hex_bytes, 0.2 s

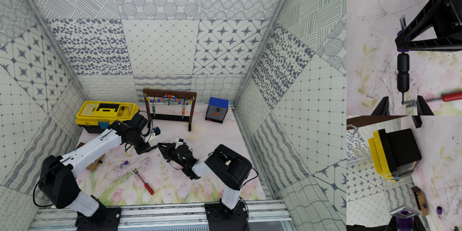R -61 757 407, -76 20 61, 2 96 -29, 16. L -128 717 375, 29 94 17, 52 -1 -85, 34. Camera 876, 1 77 64, 100 -2 0

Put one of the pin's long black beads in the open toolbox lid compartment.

800800800800800800FD57F87FD7FC800800800993
